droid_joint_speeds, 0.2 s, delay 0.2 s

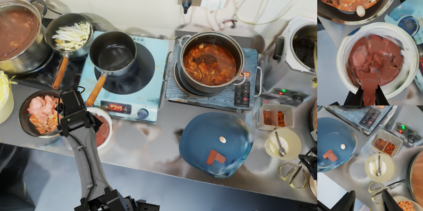R joints -31 76 81 -79 -30 -60, 267 -286 254, 47 31 -83, 55 -83 0, 44. L joints 33 87 72 -62 -7 -27, 244 423 143, 9 22 -97, 88 -48 -3, 16. Camera 89 139 1018, 32 5 -95, 17 -99 0

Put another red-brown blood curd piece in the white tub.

[0.00, 0.00, 0.00, 0.00, 0.00, 0.00, 0.52, 0.02, 0.04, -0.13, 0.19, 0.01, 0.02, 0.83]
